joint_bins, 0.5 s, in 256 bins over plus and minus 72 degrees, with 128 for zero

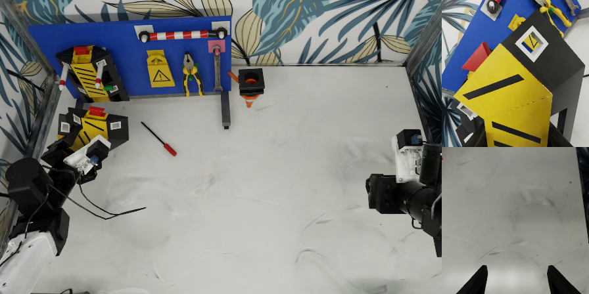R joints -4 53 57 -57 -2 -3, 249 -317 218, 57 0 -82, -1 -100 0, 64. L joints 12 68 25 30 23 57, 371 317 201, 96 -20 -21, -29 -57 -77, 52. Camera -10 -2 861, 48 2 -88, 1 -100 -2

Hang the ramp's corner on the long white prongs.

128 128 128 128 128 128 178 130 164 127 186 121 116 105
